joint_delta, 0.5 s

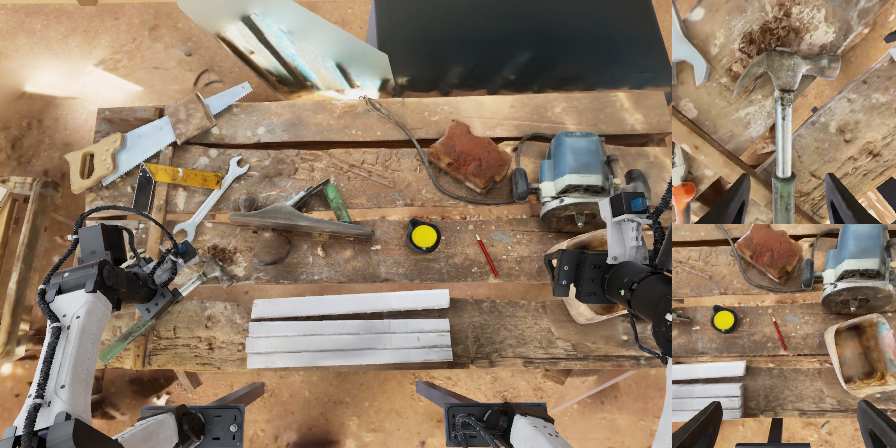R joints -14 77 98 -83 -7 -11, 277 -356 320, 48 1 -88, -1 -100 -1, 94. L joints 15 88 60 -58 11 62, 269 351 97, 11 -16 -98, -73 -68 3, 55. Camera 161 16 924, 28 0 -96, -1 -100 0

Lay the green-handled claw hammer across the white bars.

L475569400684495473499
